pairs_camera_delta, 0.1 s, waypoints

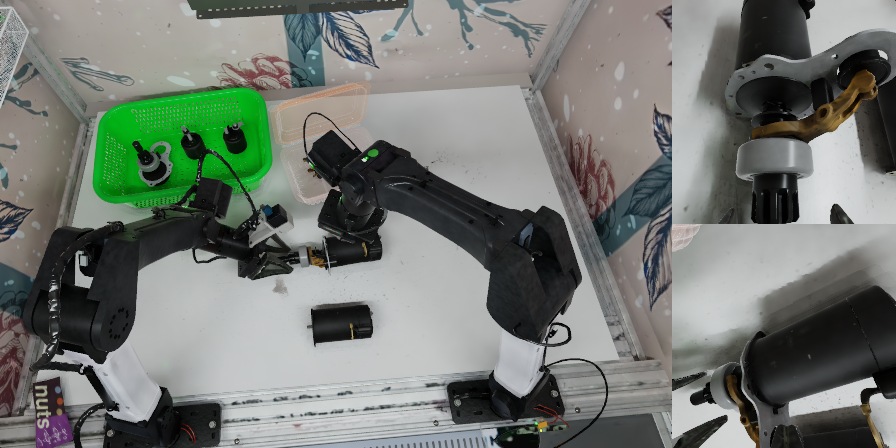R 12 20 810, -18 40 90, 92 38 1, 0. L -103 70 865, 81 31 50, 16 71 -69, 50. Camera 847, -1 -45 -89

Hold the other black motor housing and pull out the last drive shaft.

R: position x=-5 y=+11 z=+30 rotation rx=+0.1 ry=+1.5 rz=-0.8 | L: position x=+7 y=-1 z=+7 rotation rx=+0.3 ry=+0.4 rz=-1.1
